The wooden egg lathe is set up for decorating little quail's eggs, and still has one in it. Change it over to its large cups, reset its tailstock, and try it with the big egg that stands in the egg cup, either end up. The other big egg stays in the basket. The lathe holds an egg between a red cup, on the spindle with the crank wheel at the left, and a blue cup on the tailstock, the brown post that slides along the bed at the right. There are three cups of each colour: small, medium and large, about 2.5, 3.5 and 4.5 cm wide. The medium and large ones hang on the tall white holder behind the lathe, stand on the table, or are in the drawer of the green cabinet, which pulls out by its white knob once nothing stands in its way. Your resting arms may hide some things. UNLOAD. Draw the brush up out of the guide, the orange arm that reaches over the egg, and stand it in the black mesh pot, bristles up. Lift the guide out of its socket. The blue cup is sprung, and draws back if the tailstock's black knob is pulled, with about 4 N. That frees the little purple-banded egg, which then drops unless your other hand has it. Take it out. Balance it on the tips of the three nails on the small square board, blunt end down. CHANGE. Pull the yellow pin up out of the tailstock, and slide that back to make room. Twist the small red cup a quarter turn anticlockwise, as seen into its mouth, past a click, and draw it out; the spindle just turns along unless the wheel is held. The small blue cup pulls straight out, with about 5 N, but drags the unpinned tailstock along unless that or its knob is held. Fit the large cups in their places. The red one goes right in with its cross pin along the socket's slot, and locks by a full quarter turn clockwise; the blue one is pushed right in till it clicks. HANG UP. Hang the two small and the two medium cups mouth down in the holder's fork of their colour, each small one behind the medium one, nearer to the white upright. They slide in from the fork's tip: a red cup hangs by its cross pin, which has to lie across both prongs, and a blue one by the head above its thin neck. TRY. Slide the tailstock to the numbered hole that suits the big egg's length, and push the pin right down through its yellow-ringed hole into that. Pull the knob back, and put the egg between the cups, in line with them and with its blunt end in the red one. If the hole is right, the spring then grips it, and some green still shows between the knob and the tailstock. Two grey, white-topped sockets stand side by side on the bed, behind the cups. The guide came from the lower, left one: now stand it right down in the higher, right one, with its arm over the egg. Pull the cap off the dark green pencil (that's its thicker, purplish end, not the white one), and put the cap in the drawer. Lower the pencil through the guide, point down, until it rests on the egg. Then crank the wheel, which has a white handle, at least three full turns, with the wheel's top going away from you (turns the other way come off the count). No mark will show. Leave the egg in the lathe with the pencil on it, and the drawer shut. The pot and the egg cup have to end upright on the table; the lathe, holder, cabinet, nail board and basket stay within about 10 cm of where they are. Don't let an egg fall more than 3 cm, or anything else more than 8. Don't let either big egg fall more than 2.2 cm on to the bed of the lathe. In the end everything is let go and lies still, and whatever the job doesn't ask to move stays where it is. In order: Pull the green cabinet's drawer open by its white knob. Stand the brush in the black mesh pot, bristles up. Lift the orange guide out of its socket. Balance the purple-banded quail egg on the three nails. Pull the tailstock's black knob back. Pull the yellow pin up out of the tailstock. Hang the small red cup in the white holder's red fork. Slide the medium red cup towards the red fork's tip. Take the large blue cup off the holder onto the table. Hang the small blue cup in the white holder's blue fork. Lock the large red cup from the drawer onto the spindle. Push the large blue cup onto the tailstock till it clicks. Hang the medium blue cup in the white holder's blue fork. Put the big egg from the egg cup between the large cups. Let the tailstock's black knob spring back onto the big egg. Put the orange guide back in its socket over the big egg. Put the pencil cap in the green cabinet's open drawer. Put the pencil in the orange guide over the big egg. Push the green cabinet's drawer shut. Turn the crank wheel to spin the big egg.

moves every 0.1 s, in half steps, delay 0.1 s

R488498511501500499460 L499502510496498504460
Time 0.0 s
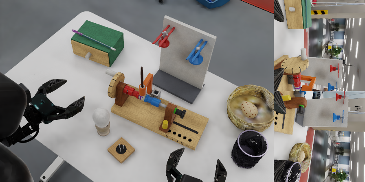C555 R547714350537515591593497463095e462684232 L454716408571510569570495429094e362681296

R476496519503500500460 L498504520491496508460
R455494533506502500460e508496485 L496496534488494511460e470504537
R443492540507502498460e509496484 L496496544484492512460e462506555
R440496541506498500466 L504494535487496512475
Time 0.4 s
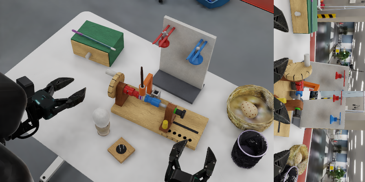C555 R540712356539511591592497461050e462684231 L453719414566524571574493433049e360682300

R444496539506500500476 L506492535487496512485
R443492540507502501487e507502501 L500496543485494514494e490512563
R435492547507502501495e517504499 L498490551485492514500e489512579
R457496531 L503490530492498509500
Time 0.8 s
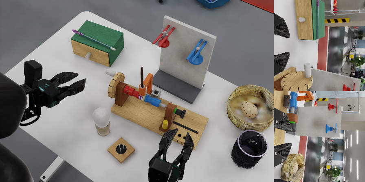C555 R530710363541507591591498459027e462684232 L452721421560540570578493437034e358684310

R457494531504498498500 L503488530492496506500
R454490537507500498500e519506509 L497502537484492512500e513510564
R438490549508500499500e522510514 L499492550484492515500e522512584
R458494532 L501486535495498509500
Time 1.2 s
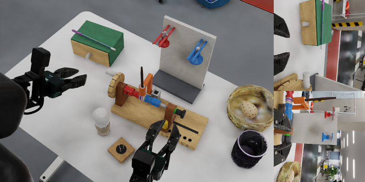C555 R520708371541503591591499459027e464685234 L452721428553552567581493441034e362686323

R457494531504500498500 L501488535492496506500
R453492536507502498500e518510519 L497504537484492512500
R436490548508500499500e524512527 L499494552484490515500e553506582
R459494531 L504490535491494508500e525498559
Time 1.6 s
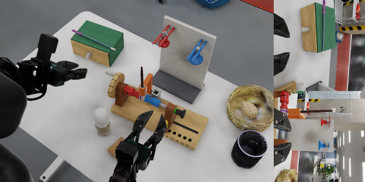C555 R512707377543499590590500457027e466686237 L452722433546563563584494445034e368687333

R458492532504500498500 L497492540491496508500
R454490540507502498500e516512536 L494506540482494514500
R444488549508500499500e525512541 L498498551482490514500
R459490549507498498500 L502496555482490514500
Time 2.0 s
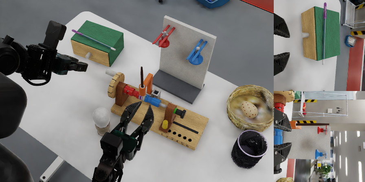C555 R503705385543494590590501457027e469688244 L450724441535575557587497450034e379685349

R472492547 L501502554481490515500e562468590
R485492538e528508535 L504498546485492511500e540466578
R494496524e544506523 L499506537489496509500
R500498516 L503512527492498506500
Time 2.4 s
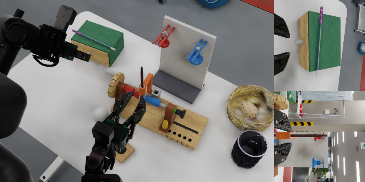C555 R501704391544493590590502456027e473689249 L450725449527582550589499454034e387682360

R501500511 L501512523493498505500
R502502507e538502512 L501510517496498504500e493480532
R502502507e548500513 L501508514496498504500e486482531
R499500507 L496508510
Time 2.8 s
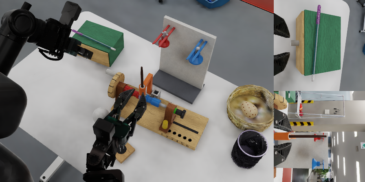C555 R501704393544493590590502456027e479690251 L450727452524585548590499456034e389678365

R497500503 L501506508
Re530498508 L503508508
Re539498507 L502512510e477488517
L502510507e473486519
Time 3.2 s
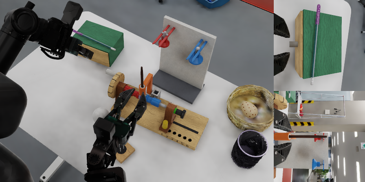C555 R501704393544493590590501456027e483690252 L452728453525585547590498456034e387677368

L493508505
hold
hold
hold
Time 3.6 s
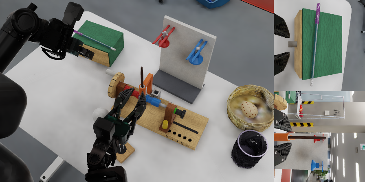C555 R501704393543493590590501457027e485690252 L451729454524585547590500456034e384675369

hold
hold
hold
hold
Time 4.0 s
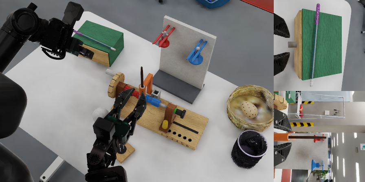C555 R501704393543493590590501457027e486690253 L451729454523585547590500456034e384675370

R503500505 L502508504
R505500512 L502518507
R510498522 L504528511
R512496529e525498535 L505530512
R512496529e531496535 L504524511e492490512
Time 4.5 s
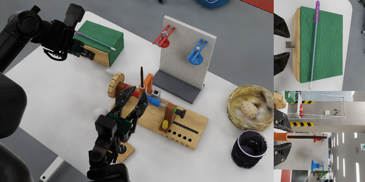C555 R503704397544493590590502456027e487689255 L452734456524585547590499456034e384674371

R507494525 L503518508e492490512
R504498514 L499510504501500501465
R502500510 L501504499500502500465
R499500507500500500473e513498512 L499502499500500500474
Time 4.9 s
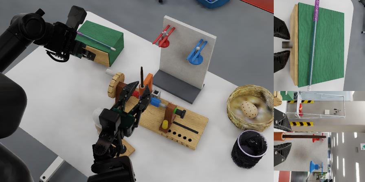C555 R504704400543493590590501457027e491689259 L452736457524585548590500456016e383673372

R499498504500500500473e515498510 L500502497500500500485
R499498501501500499481 L501502499500500500485
R499500499500500500494 L501502499500500500485
R497500500500500500494
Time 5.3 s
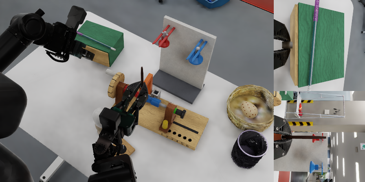C555 R504704400544492590590501456007e492689260 L452736457524585548590500456016e383673372

R497500500500500500494
L500502497
L498502496
R499498501 L493502486
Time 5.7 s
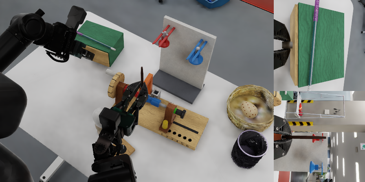C555 R504704400544492590590501456007e493689260 L452736457524585548590500456016e382674371

R500496500e520496504 L488502474
R500486500e526494504 L480502456
R499476501 L474502445
R499464501 L472502441
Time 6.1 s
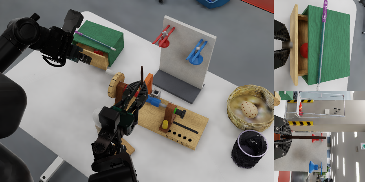C555 R504702400544493590590501456007e495688260 L449736450523585548590500456016e379677366

R501460499 L475500446
R503462500 L480500459e466506478
R504468498 L484500467e468502485
R504470498e521494500 L487502472
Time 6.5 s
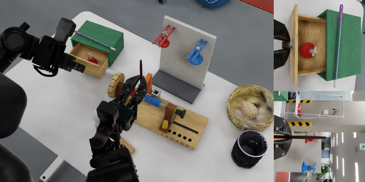C555 R504694400544493590590501456007e498687260 L444736441523585548590500456016e372680360

R506472500e523494501 L489500477
R503476503 L492500479
R501480501 L492500482
R503486500 L495500488
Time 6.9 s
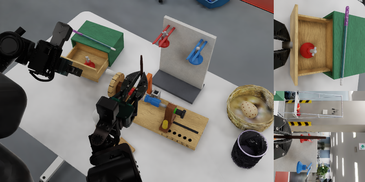C555 R504690400543493590590501456007e500687259 L443736437523585548590500456016e369680358

R503486500 L495500490e485494502
R506486500 L495500490e485494502
R506482500 L495500490
R506488500 L497500492
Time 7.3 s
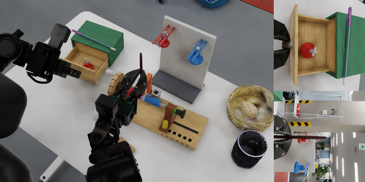C555 R504688400543493590590501457007e500687259 L442736436523585548590500456016e367680357

R503494500 L498500496
R504498501
R504498501e510496504
hold
